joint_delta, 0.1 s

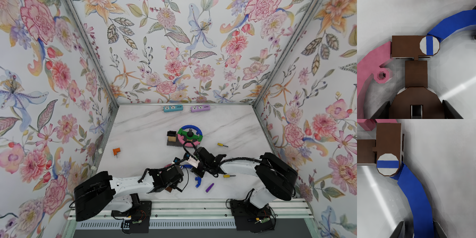R joints 51 92 41 -10 -6 -9, 205 -25 14, 22 44 -87, 88 -47 -2, 29. L joints -63 73 27 -18 -16 -32, 158 93 21, 44 -26 -86, -47 -88 2, 54. Camera -128 70 892, 63 -1 -77, -1 -100 0

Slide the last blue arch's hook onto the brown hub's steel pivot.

R545476483504589640501 L500500500500500500459
